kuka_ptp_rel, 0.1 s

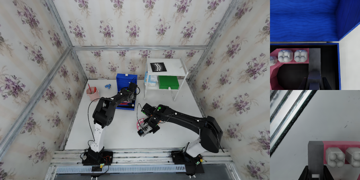R joints 52 92 68 -60 -17 -74, 144 -36 105, -17 26 -95, 80 60 2, 21. L joints -29 124 91 -26 -11 -19, 478 81 54, 54 -7 -84, -12 -99 0, 21. Camera -119 65 882, 63 -2 -77, -1 -100 1

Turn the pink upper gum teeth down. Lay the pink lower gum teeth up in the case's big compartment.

R: PTP_REL {A1 -1.41, A2 -1.82, A3 -0.74, A4 2.25, A5 -0.57, A6 6.99}
R: GRIP(0.0)
L: PTP_REL {A1 -0.09, A2 0.08, A3 0.08, A4 -0.01, A5 -0.26, A6 0.05}
L: GRIP(44.5)
